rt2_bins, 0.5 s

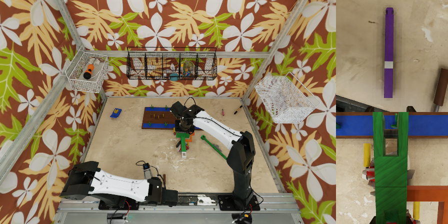R 347 -26 143, 29 2 -96, -1 -100 -3, 22. L 71 147 70, 45 14 -88, 30 -95 1, 32. Camera -109 64 874, 63 0 -78, 0 -100 1

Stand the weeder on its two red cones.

0 128 128 126 128 128 128 255 128 128 128 128 128 128 165
